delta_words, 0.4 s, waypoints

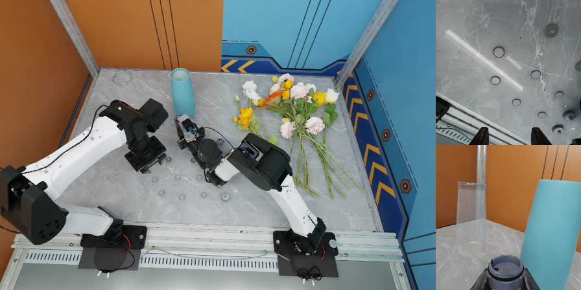R -119 709 518, -55 -16 82, 83 -12 54, 25. L -183 695 332, 8 100 -1, 75 -5 66, 37. Camera 837, 2 86 51, 100 -2 0

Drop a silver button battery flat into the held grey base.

R ccw 1 close 25 L right 6 down 51 near 20 tipaway 1 ccw 3 tipleft 2 open 1
